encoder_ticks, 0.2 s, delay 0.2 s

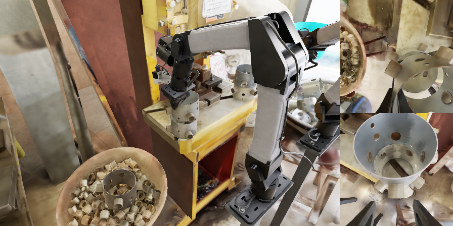R joints -36 77 43 -32 -40 -55, 292 -260 114, 63 35 -69, 47 -88 -2, 55. L joints 2 95 79 -59 0 -5, 358 210 145, 25 3 -97, 13 -99 1, 7. Camera -134 585 568, 66 -47 -59, -61 -79 -5
1637,2919,2537,1680,1594,1424,55,2072,3130,2948,1379,2044,1986,7

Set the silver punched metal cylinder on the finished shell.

1667,2945,2512,1775,1610,1462,56,2069,3133,2935,1401,2031,1979,0
